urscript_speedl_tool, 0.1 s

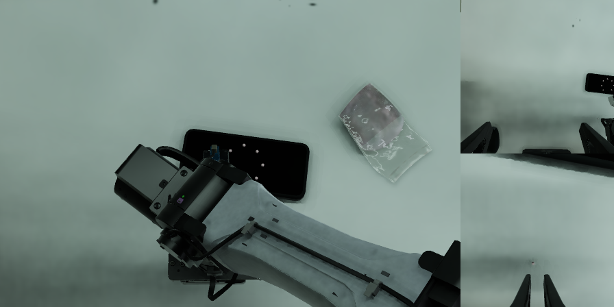R -12 749 121, 3 100 -3, 100 -3 0, 15. L -274 482 233, 2 89 45, 100 0 -3, 95. Camera 790, 0 94 33, 100 0 0

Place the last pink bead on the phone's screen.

speedl(in_tool([0.015, 0.006, 0.061, 0.04, 0.00, 0.00]), a=5) # right
rq_move(213) # right
speedl(in_tool([0.000, 0.000, 0.000, 0.00, 0.00, 0.00]), a=5) # left
rq_move(0) # left
